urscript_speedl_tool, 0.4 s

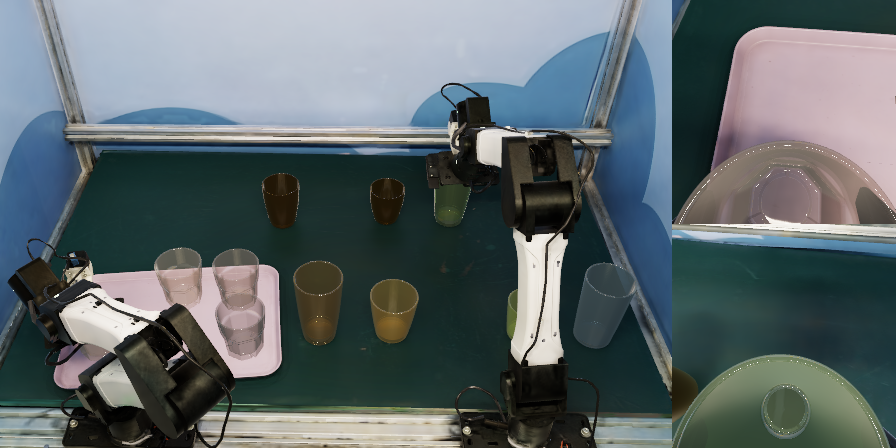R 243 850 1151, -7 76 64, 99 0 11, 95. L -412 902 803, -10 74 66, 99 -1 17, 86. Camera 963, 0 65 76, 100 0 0

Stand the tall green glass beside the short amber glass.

speedl(in_tool([-0.014, 0.000, 0.007, -0.01, -0.04, -0.01]), a=5) # right
rq_move(55) # right
speedl(in_tool([-0.013, 0.023, -0.020, -0.10, -0.07, 0.01]), a=5) # left
rq_move(0) # left
